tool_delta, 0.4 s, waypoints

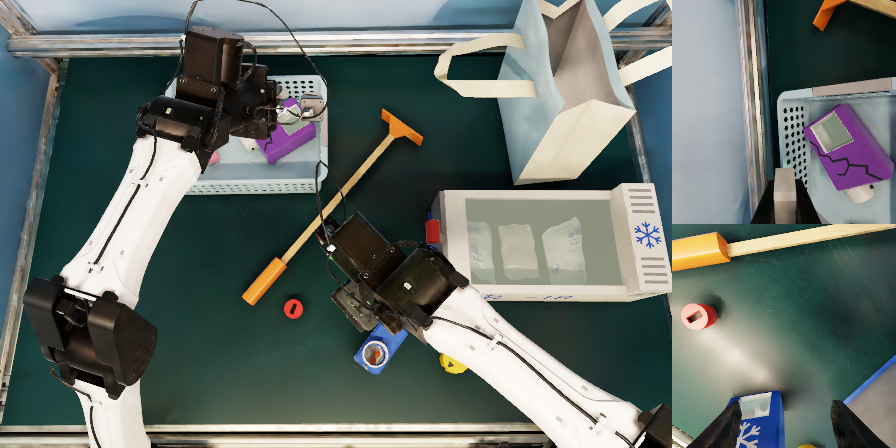R 40 732 123, -15 97 19, 74 -2 67, 64. L -105 671 421, 37 71 61, -3 66 -75, 12. Camera 853, -1 96 29, 100 1 0

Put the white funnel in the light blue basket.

R528452515509502468499 L449517526483506481488
